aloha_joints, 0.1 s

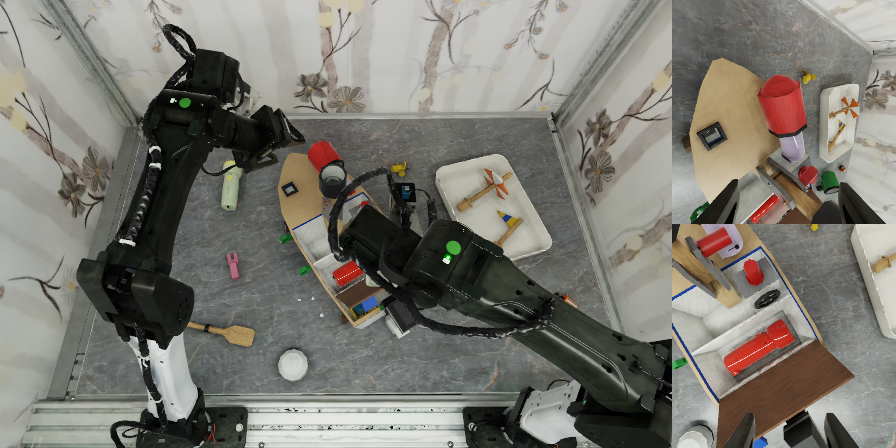R joints 57 92 102 -79 26 54, 246 -60 246, 49 -1 -87, -2 -100 1, 45. L joints -12 118 127 -67 32 -36, 461 128 252, 32 -59 -74, 13 -75 65, 69. Camera 2 36 858, 45 0 -89, 0 -100 0
[-0.206, 2.066, 2.214, -1.169, 0.553, -0.626, 0.68, 0.992, 1.614, 1.782, -1.377, 0.449, 0.939, 0.44]

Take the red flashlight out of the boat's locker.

[-0.221, 2.078, 2.101, -0.959, 0.537, -0.819, 0.69, 0.980, 1.703, 1.865, -1.472, 0.424, 1.113, 0.45]
